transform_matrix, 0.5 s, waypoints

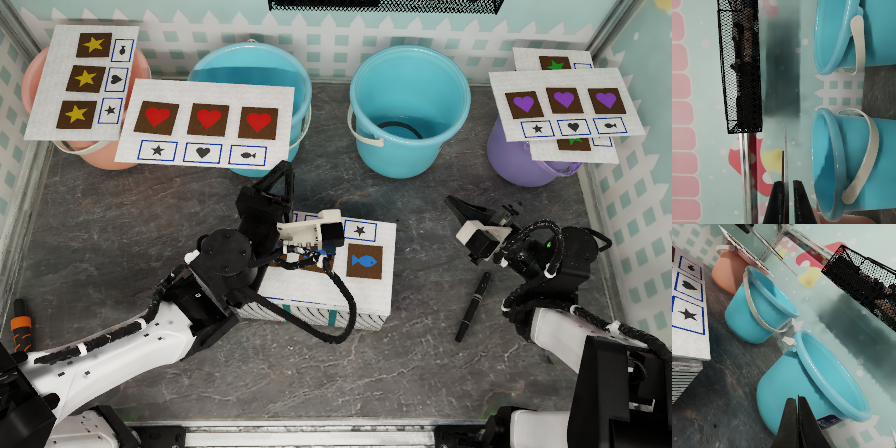R 354 -222 192, 66 75 -1, 54 -47 70, 0. L 369 44 255, 95 -31 2, 2 -1 -100, 2. Camera 3 -1 873, 42 -4 -91, -1 -100 5
right matrix: -0.523 0.543 0.657 0.354 0.462 -0.467 0.754 -0.222 0.716 0.698 -0.007 0.192; gripper: 0.000
left matrix: -0.308 0.019 0.951 0.369 -0.951 -0.011 -0.308 0.044 0.005 -1.000 0.022 0.255; gripper: 0.002

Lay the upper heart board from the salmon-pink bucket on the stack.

right matrix: -0.504 0.379 0.776 0.378 0.633 -0.450 0.630 -0.249 0.588 0.809 -0.013 0.201
left matrix: -0.309 0.009 0.951 0.330 -0.951 -0.012 -0.309 0.008 0.009 -1.000 0.012 0.256; gripper: 0.000
